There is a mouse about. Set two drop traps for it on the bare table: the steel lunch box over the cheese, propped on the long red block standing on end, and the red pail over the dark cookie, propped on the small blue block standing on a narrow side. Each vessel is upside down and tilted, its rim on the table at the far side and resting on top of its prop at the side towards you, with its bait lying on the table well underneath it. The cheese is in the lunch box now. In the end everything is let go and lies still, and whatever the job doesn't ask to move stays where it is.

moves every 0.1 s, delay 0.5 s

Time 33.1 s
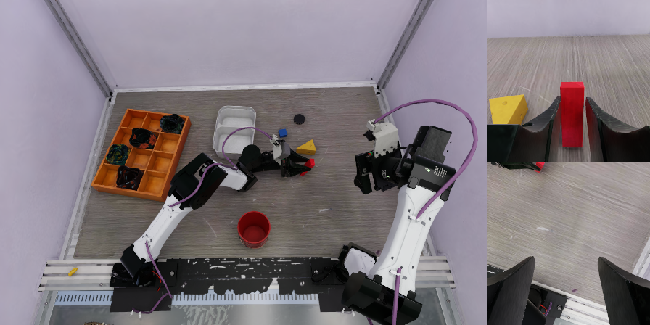C561 R578679340476576560592498540068 L549720371599487502503502400025

L492483508504498495500
L492475510507497493500
L493470511508496491500
L495466511509496490500
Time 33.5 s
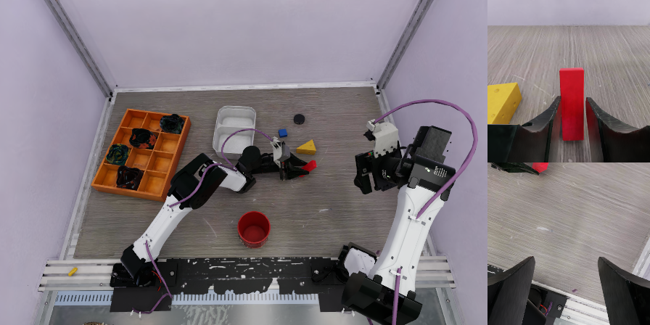C561 R578679340476576560592498540068 L548726369600493502502498400025

L496466511508496491500
L497466512508496491500
L498466512508496491500
L499466512508496491500
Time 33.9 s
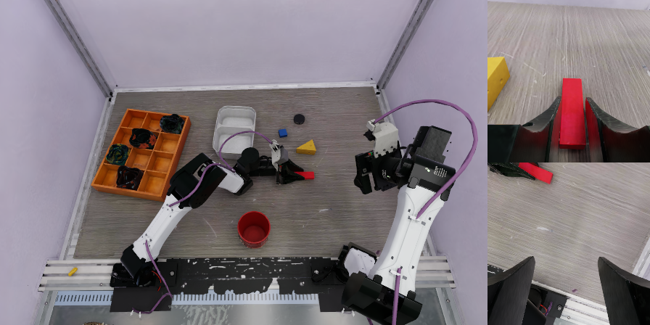C561 R578679340476576560592498540068 L545731368600499500500493400024

L499466512508496491500
L499466512508496491500
L499467512508496491500
L500468510508496491500
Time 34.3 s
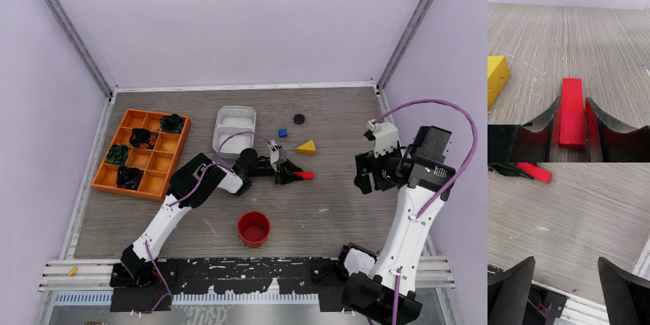C561 R578679340476576560592498540068 L544731368600498500500494400024

L501469507507497492500
L503473503506498493500
L503481501505499495500
L503491500502500497500
hold
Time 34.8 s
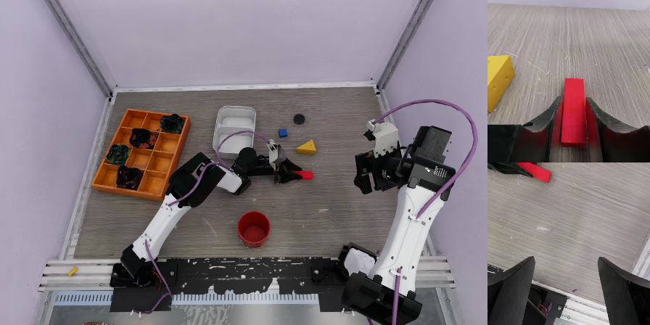C561 R578679340476576560592498540068 L543730369600497501501495400024

L501504499
L501505500
L501505500
L501505500
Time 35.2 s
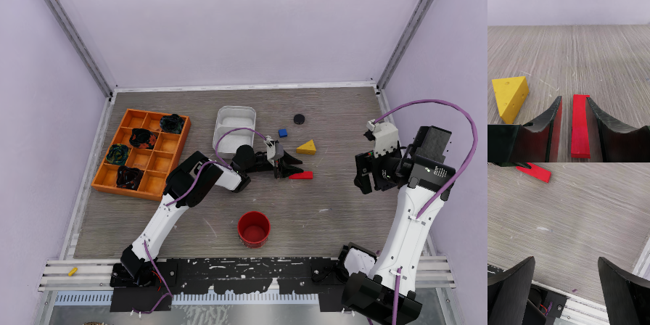C561 R578679340476576560592498540068 L543723371600491503503501400024

L501505501
L501505501
L501505501
L500505500
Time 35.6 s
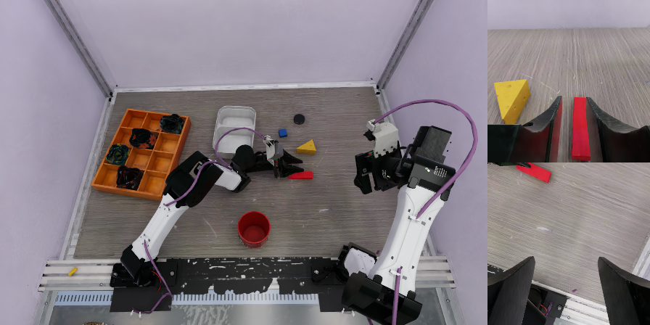C561 R578679340476576560592498540068 L543722371599490503503501400024

L500506500
L500507499
L500507499
L498501496497497503514
L496495493495495504500
L490483486492490507496
L487465479491487509487
L492453481496489505490
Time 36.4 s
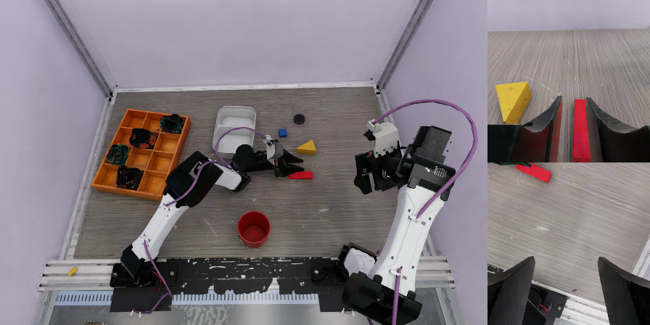C561 R578679340476576560592498540068 L543721371599489503503502400024

L491444482497487505500
L486455483495485507500
L483481484492487510500
R497500503499497498500 L482480481491486511500
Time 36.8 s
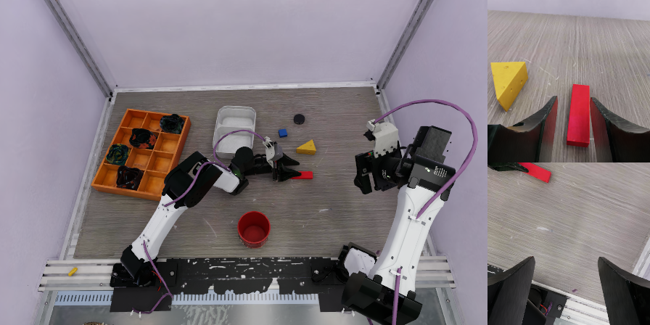C561 R578679340476576560592498540068 L540726370600498509509493401030

R493500505498494496500 L480478478490484511500
R488503509495490491500 L473480472487481514500
R485504512493487486500 L471475468487480513500
R484504516492486482500 L469477469486479513512
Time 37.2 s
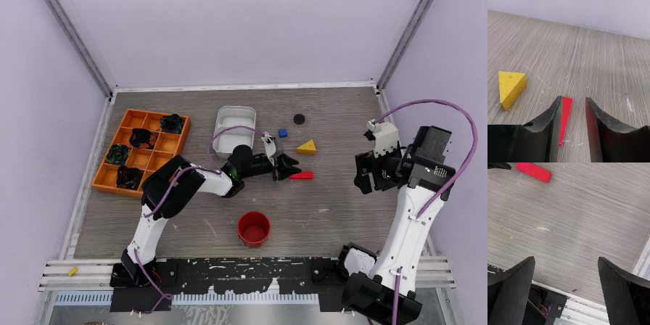C561 R578679340476576560592498540068 L538710364598503521521488403024

R487503519493487479500 L465487469485479515512
R488505521494488478500 L463498469483478517509
R488507522495489477500 L461504468483478518500
R487508524496489477484 L460507468483478517500
